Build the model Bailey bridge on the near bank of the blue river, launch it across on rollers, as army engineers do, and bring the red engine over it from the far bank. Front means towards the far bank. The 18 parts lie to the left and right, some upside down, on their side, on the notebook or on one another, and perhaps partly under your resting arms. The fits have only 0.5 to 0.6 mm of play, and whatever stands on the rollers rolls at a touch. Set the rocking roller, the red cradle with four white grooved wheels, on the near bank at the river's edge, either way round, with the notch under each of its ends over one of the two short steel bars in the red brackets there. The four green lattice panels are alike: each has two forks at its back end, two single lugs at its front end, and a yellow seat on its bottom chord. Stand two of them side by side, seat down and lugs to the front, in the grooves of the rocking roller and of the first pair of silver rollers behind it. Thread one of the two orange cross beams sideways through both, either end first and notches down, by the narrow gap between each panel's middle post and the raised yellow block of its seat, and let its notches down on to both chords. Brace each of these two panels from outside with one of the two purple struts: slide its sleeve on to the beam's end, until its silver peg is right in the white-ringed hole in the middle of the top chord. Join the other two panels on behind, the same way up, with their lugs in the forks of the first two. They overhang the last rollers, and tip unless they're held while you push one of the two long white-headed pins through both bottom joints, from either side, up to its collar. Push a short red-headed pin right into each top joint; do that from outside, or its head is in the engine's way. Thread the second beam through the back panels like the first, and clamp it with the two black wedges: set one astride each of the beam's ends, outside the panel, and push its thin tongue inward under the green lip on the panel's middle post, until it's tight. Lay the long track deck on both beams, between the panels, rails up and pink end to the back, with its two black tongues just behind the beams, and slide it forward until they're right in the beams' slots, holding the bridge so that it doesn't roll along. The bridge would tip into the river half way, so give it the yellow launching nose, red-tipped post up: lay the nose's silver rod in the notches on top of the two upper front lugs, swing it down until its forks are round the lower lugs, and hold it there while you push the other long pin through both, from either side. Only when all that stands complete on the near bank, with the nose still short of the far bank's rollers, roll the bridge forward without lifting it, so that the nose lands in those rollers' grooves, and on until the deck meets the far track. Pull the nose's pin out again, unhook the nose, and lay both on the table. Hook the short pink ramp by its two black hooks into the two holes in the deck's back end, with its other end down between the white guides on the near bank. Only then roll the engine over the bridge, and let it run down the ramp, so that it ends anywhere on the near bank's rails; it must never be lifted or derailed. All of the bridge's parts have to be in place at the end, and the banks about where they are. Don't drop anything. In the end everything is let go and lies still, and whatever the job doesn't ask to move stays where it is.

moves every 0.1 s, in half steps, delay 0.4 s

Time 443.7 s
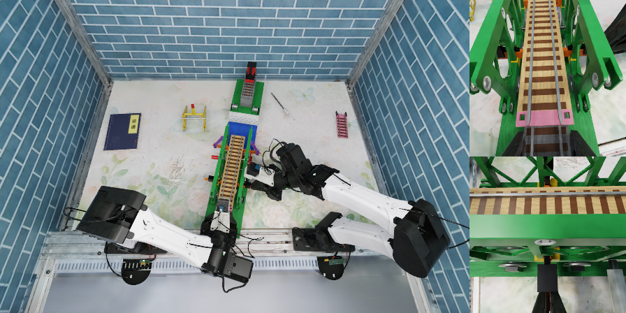C560 R520697332430570512517501599005 L498696309516554583598502480042

L497500505
L498498504
L500496503
L501496502
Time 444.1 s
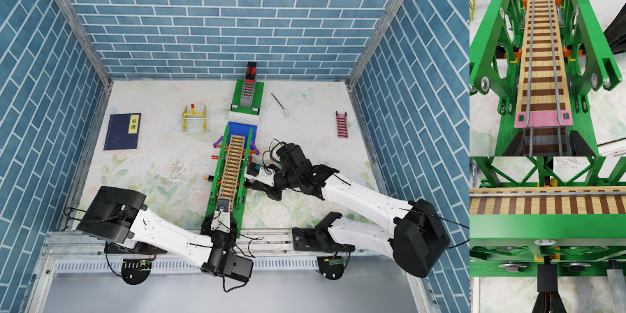C560 R520697332430570512517501599005 L498696309516554583598502480042

L501494502
L498494501
L500494500
L498496501
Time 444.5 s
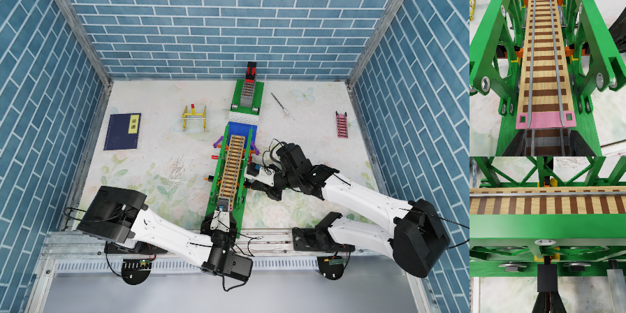C560 R520697332430570512517501599005 L498696310516554583598502480042

hold
hold
hold
hold
hold
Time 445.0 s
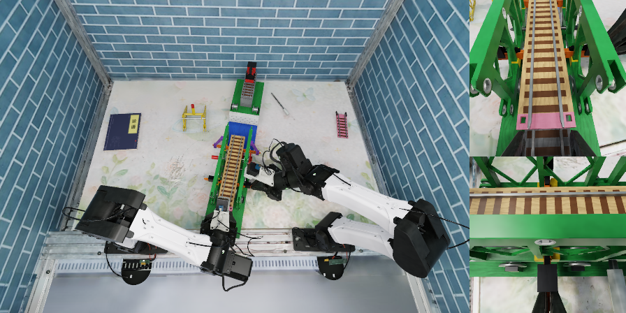C560 R520697332430570512517501599005 L498696310516553583598502480042

R500500497
R500500494
R499500493
R499500490
R499500487
R498502486
R497502484
R498502486
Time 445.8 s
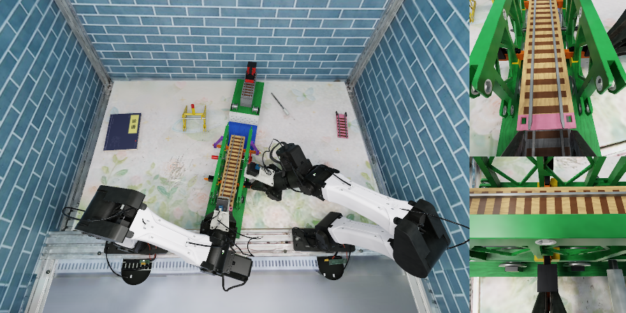C560 R520697331430570512517500598005 L498696310516553583598502480042

R498502486
R498502483
R498502483
R498502483
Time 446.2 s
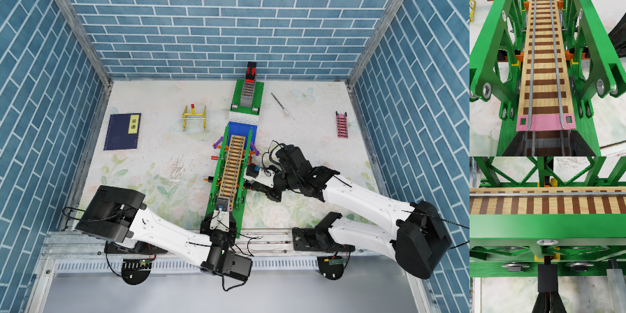C560 R520696331430571513518500598005 L498696310516553583598502480042

R498502486
R498502486
R498502486
R498502483
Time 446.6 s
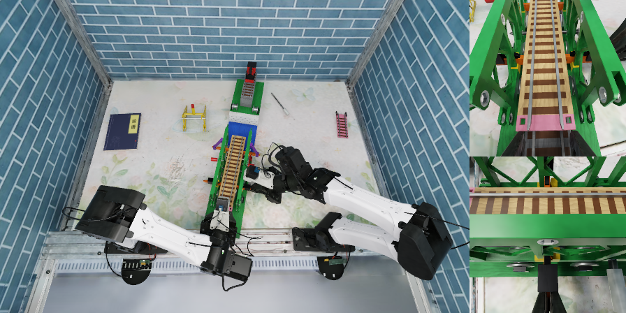C560 R519696329430571513518500598005 L498696310516553583598502480042

R497502484
R498502486
R498502489
R498502489
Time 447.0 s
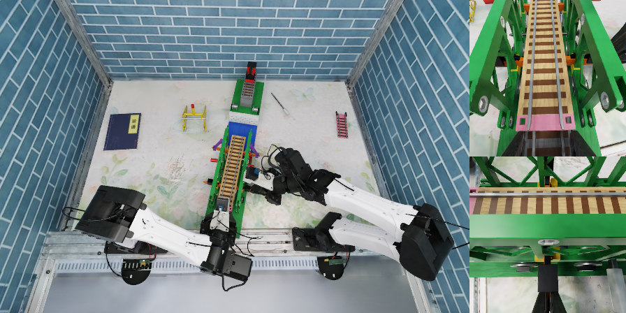C560 R519696328430571513518499598005 L498696310516553583598502480042

R498502489
R499502490
R499502490
R499500493
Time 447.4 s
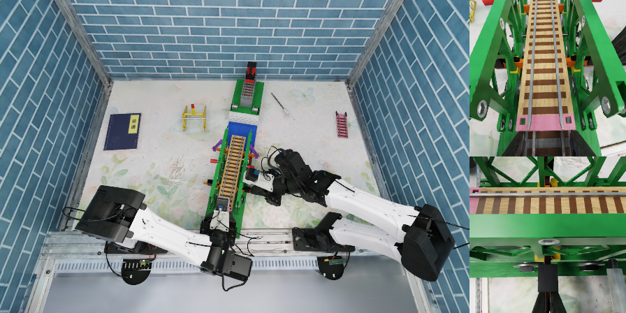C560 R519696328431571514518499598005 L498696310516553583598502480042

R500500494
R499500496
R499500496
R499500496
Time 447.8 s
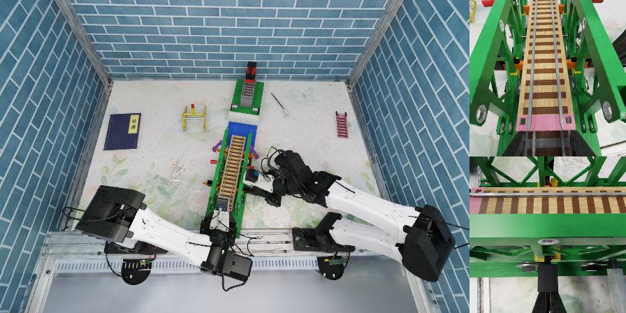C560 R519697327430571513518499598005 L498696310516553583598502480042

R499500496
R499500496
R499500496
R499500496
R499500496
R499500496
R500500500
R501500502500502500496
R501500502
hold
L500500497498500501500
L498500494
L496500490
L494498490498498504500
L490486482
R502500506 L490474477500498506500
R502498509502502499523 L491460465
R502498509503502500523 L490450461
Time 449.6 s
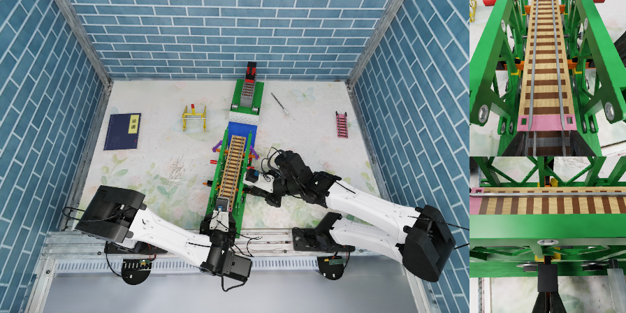C560 R519697327430570513518500598005 L497696310516553583598502480042

R502500509503502500517 L485440465496496511495
R501498510 L482434473493494517495
R501500510 L484428490484490522500
R501500507 L486424502476486524500
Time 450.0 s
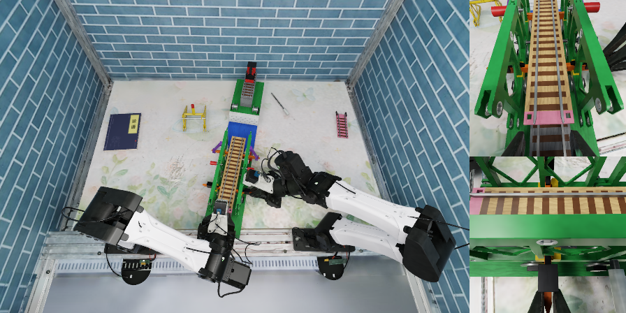C560 R519697326430570511517501599018 L497691306516552584598502480042

R501500507 L486446505477488523500
R502500506 L489452523470490521500
R503500503502502499500 L492456536465494520500
L499460533466496516500
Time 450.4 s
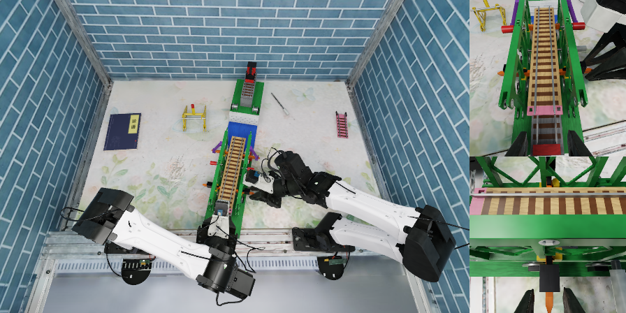C560 R519697326430570511517501599027 L498679302514555582598503481037

R506498500500500497500 L493462541466502516500
R507494499 L484472546467506520500
R509492498 L484478549467508520500
R513478497499500496500 L479478558466508519500
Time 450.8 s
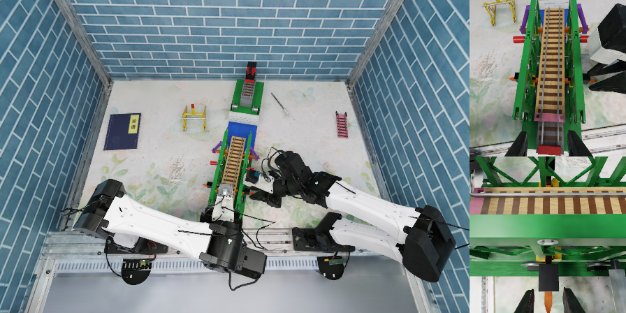C560 R519697326430570511517501599027 L498670308505566575599506489037

R516466497 L475482556466512519500
R516460497 L474488555466514519500
R524454497499502498509 L474492555466516516500
R534456494497504500509 L474496555465518515500
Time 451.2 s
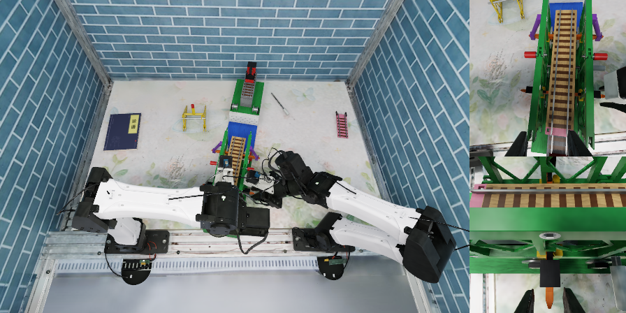C560 R520697325430571511517501599027 L495664318498575566599511491037

R536456492497504500505 L477498549467518511500
R545466500498506501500 L481498554466520503500
R553476509496510501500 L483502557466522498500
R554484514496512501500 L489504557469522495500
